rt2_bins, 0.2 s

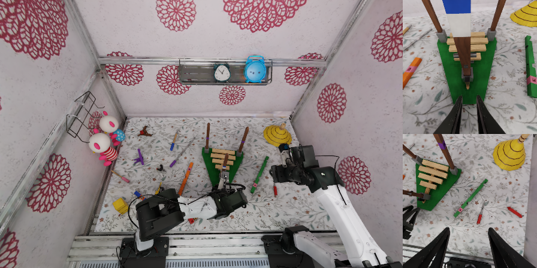R 250 -270 206, 50 7 -86, 15 -99 0, 66. L 246 -39 65, 78 -12 -61, -17 -99 -2, 26. Camera -93 83 909, 62 -3 -79, -2 -100 2

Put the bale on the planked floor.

0 128 128 128 128 128 128 72 128 128 128 128 128 128 184
